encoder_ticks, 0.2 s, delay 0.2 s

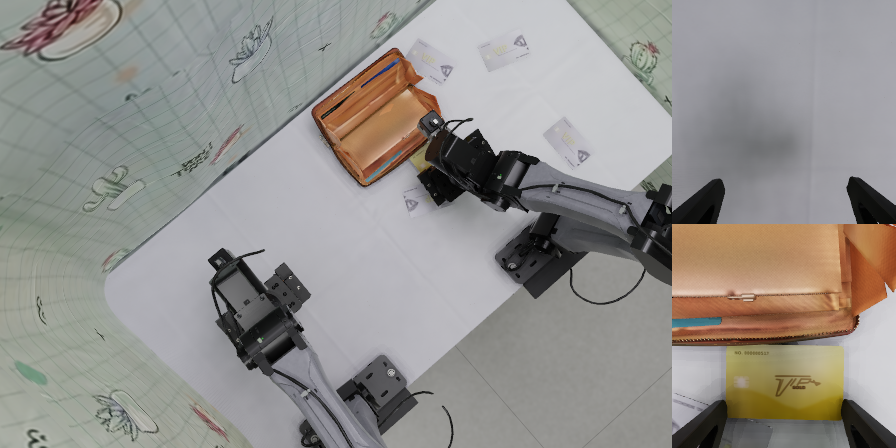R joints 20 66 26 -29 10 21, 220 -174 21, 39 -3 -92, -5 -100 1, 86. L joints -3 69 54 -59 0 -3, 240 224 118, 25 0 -97, 0 -100 0, 91. Camera 173 115 1280, 7 -5 -100, -65 -76 0
2271,2797,2346,1724,2159,2286,86,2013,2829,2657,1373,2046,2018,91

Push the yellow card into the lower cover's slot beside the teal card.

2273,2789,2344,1720,2161,2289,79,2013,2830,2657,1373,2046,2018,92
